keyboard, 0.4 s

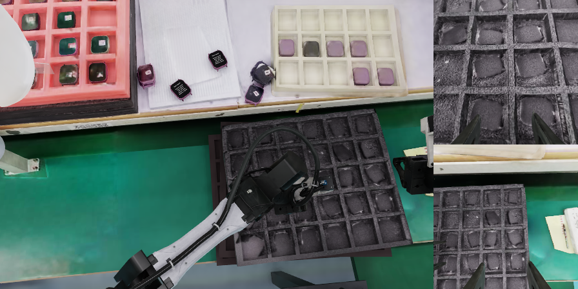R 395 653 167, -4 83 55, 100 0 8, 44. L 212 818 129, 67 74 8, 11 1 -99, 54. Camera 949, 0 95 30, 100 0 0

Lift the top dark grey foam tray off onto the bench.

R> x1 L> f2
